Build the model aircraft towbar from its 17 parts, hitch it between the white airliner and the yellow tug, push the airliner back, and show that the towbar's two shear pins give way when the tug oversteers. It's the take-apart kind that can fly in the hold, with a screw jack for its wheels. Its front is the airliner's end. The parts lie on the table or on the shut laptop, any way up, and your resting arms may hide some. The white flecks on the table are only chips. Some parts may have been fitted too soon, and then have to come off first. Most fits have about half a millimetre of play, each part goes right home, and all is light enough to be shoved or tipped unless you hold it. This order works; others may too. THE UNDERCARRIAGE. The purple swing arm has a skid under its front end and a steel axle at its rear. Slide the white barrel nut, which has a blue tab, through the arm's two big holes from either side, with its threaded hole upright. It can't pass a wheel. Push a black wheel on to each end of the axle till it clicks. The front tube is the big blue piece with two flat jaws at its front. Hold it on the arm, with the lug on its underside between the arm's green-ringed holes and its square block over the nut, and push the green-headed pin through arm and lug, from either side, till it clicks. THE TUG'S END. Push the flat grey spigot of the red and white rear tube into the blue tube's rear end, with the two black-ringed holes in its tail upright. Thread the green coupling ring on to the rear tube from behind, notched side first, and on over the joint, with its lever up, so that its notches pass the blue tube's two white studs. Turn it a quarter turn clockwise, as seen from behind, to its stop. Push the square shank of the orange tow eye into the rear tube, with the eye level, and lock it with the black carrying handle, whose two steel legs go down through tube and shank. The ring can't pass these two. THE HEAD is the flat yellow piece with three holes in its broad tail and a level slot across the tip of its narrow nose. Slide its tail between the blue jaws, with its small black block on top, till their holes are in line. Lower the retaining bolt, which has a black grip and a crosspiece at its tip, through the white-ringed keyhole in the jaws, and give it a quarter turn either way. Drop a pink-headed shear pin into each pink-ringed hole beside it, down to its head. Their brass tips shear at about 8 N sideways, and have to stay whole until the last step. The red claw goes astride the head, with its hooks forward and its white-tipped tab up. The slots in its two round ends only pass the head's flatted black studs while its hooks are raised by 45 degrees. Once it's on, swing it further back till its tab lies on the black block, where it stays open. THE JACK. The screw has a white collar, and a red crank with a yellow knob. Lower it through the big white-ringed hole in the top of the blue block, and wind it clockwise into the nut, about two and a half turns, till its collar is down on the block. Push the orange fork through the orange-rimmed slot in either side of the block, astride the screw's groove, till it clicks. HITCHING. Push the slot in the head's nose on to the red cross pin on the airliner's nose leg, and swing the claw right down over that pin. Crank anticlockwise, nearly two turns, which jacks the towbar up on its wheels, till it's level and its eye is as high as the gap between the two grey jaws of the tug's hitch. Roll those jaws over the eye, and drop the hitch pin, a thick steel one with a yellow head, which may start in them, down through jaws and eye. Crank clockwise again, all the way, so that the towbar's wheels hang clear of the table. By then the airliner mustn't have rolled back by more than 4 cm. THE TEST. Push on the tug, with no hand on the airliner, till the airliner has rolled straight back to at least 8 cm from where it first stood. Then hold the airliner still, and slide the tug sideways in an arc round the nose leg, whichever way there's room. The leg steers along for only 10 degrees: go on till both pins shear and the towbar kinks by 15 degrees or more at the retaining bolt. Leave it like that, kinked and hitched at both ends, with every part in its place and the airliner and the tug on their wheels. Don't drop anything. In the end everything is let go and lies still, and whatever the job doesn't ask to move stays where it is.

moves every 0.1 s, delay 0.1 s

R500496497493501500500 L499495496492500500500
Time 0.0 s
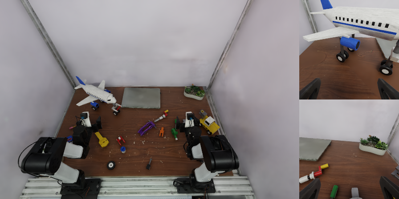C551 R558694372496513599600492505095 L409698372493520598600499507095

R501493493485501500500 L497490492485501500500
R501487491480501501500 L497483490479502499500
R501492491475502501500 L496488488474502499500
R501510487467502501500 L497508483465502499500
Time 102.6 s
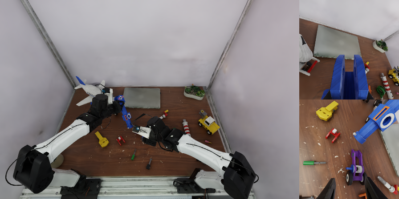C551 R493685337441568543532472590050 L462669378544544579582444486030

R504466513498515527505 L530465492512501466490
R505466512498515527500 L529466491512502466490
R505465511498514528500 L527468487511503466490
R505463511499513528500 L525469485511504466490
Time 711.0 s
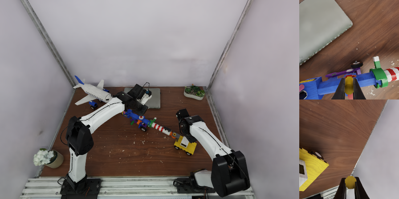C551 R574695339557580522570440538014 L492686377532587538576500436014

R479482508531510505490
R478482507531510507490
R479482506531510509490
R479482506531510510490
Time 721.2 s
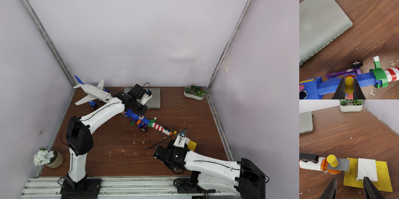C551 R544695331532553578592502461043 L492686377532587538576500436014

R514511492501507500509
R514513493499505497505
R512511494499504497500
R510508495500503497500
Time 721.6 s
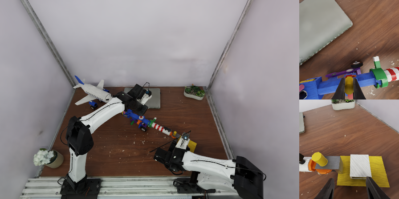C551 R547699329537553576589504454051 L492686377532587538576500436014

R509508495500503497500
R508508495500503497500
R508507496500503498500
R508505497500502498500
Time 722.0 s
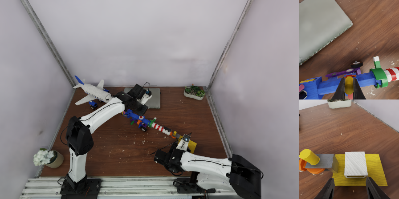C551 R549701328539553575588503452051 L492686377532587538576500436014

R506503497
R504501498
R503500499
R503499499
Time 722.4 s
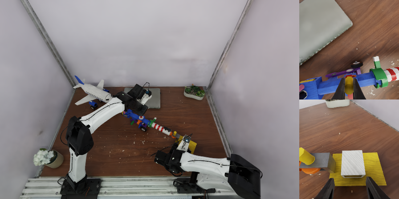C551 R550702328540553575587503451051 L492686377532587538576500436014

R504499499
R504499499
R504499499
R504500498
R503500498
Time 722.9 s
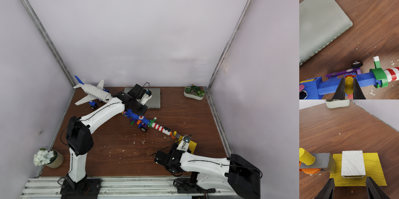C551 R550702328540553575587503451051 L492686377532587538576500436014

R502500499
hold
hold
hold
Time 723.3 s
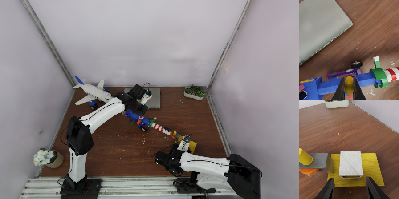C551 R551702328541552575587501451051 L492686377532587538576500436014

R500503505
R501505510500499501500
R500506513
R497505513501498503500
R493502511501497504500
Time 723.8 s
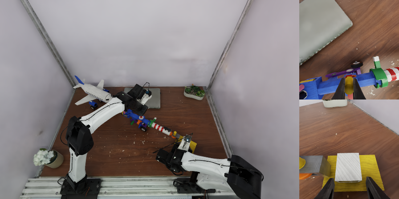C551 R552704329542552574587500450051 L492686377532587538576500436014

R495502508501498503500
R499502506500500502500
R502503505
R504504504499501501500
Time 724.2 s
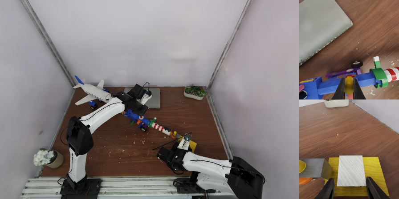C551 R553705331542552574587500451051 L492686377532587538576500436014

R502503504
R498501503
R496500503501499504500
R496500503501499504500
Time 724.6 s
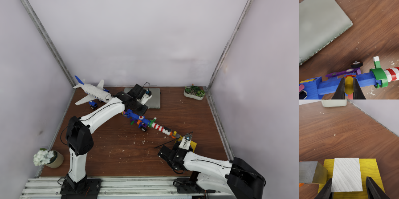C551 R554705331544552573587497450051 L492686377532587538576500436014

R496500503501500504500
R496501502500500503500
R496501502
R497501501500500502474
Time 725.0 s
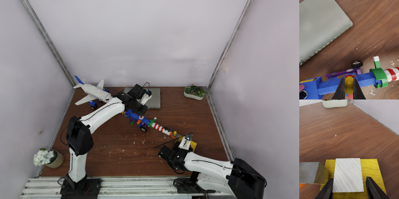C551 R554705332543552574587499451051 L492686377532587538576500436014

R497501501499500502475
R498501500499500501486
R499501500499500501487
R499501500499500501487
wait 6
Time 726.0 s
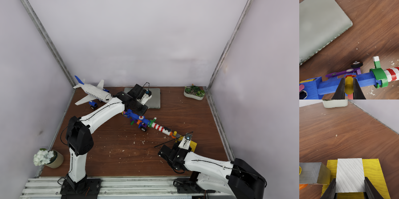C551 R554705332542552574587500450040 L492686377532587538576500436014

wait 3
L506500495
R499500499 L511500490
L512500484
L513501479
L508500483
L500500485
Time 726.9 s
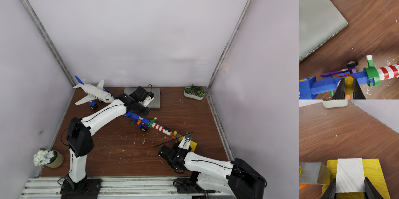C551 R554705332542552574587500450040 L496686372533587537575500434014

L497499488
L496499486
L498499488
L496498492
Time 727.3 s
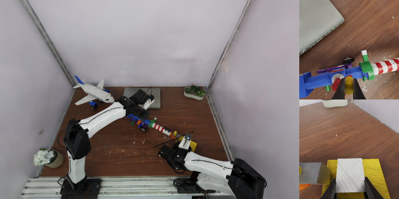C551 R554705332542553574587500450040 L496686369533587537576499435014

L495498494
L493498492
L492498491
L493498493
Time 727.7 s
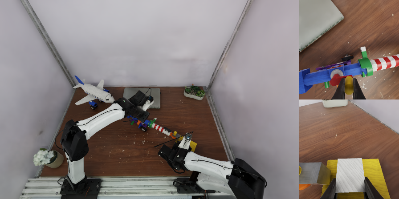C551 R554705332542553574587500450040 L495687366533587537576499435014

L495497496
L497497498
L499496500
L500496500
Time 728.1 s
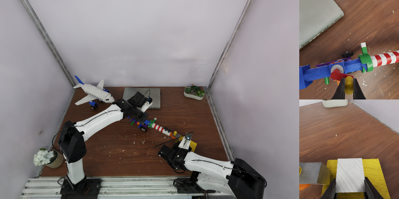C551 R554705332542553574587500450040 L493687365532587537576499435014

L500496500
L500496500
L500496501
L501496501
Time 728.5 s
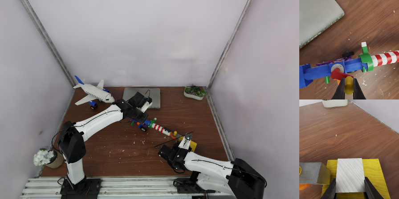C551 R554705332542553574587500450040 L493687365532587537576500436014

L502496502
L502496502
L502496502
L502496502
L502496502
L502496502
L502496502
L502496501
L502496502
L502496502
L502496501
L502496501
L502497501
L501496501
L501497501
L501497501
L501497501
L494498499
L487498497
L481499499
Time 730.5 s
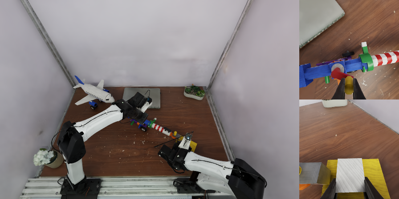C551 R554705332542553574587500450040 L492687364532587537577500436014

L479500501
L479501509
L480501514
L484500518
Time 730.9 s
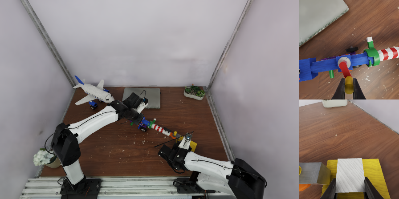C551 R554705332542553574587500450040 L486687364531587537577500437014

L487500520
L494500522
L498499525
L505500528
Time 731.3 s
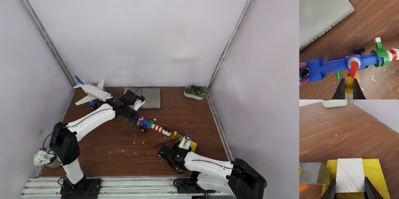C551 R554705332542553574587500450040 L483686368532587538577499436014

L508508526
L511523517495502504500
L513533510492502506500
L514534503491501506500
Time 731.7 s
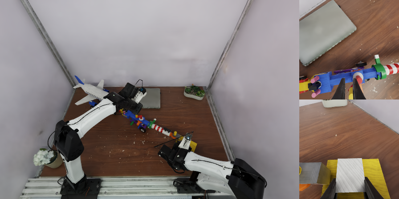C551 R554705332542553574587500450040 L487678377536582545577501437014

L515532498491501506500
L515531490491501506500
L515531487491500506500
L510533483491499507500
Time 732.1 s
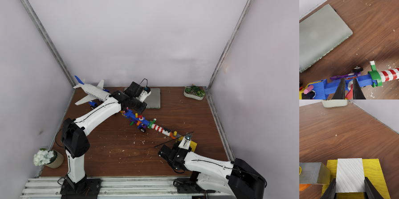C551 R554705332542553574587500450040 L493678378538581544576500435014

L507533482491498507500
L501534480492498507500
L496534478492497507500
L489533477492497507500
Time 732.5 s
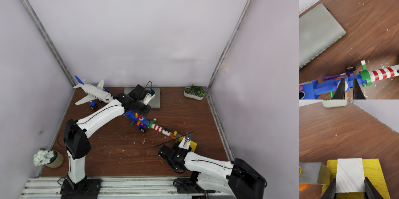C551 R554705332542553574587500450040 L498680373538582542575499434014

L485522477494497505500
L481513482497498503500
L478511485497498503500
L476513490497498503500
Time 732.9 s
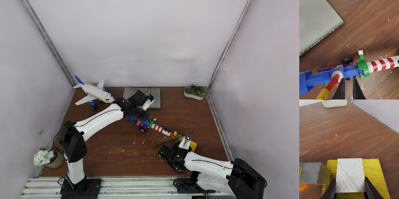C551 R554705332542553574587500450040 L495683366536584540576499434014

L474517493496499504500
L473520498496499505500
L472520504496499504500
L474519509496500504500
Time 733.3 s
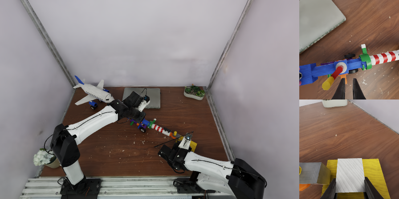C551 R554705332542553574587500450040 L490682365535584541577499436014

L477519510495501504500
L483518512495502504500
L488518514495502504500
L495518516495503503500
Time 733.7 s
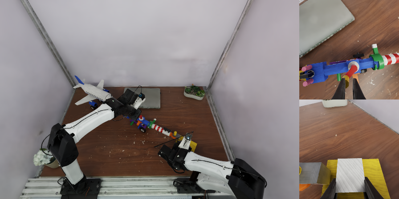C551 R554705332542553574587500450040 L484682369534584543578501437014

L500521517494503504500
L505529514492503505500
L508532511491502506500
L504533504490502506500
